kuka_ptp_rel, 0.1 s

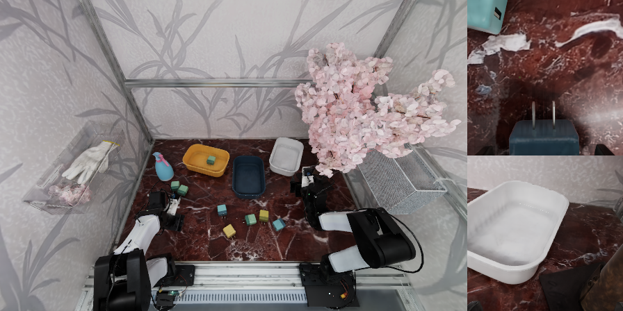R joints 12 86 19 50 17 -7, 378 -278 118, 95 -11 -28, -6 -98 20, 93. L joints 10 65 25 -33 7 18, 206 320 24, 30 -6 -95, -17 -99 0, 69. Camera -113 56 879, 64 0 -77, 0 -100 0

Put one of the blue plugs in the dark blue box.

L: GRIP(28.6)
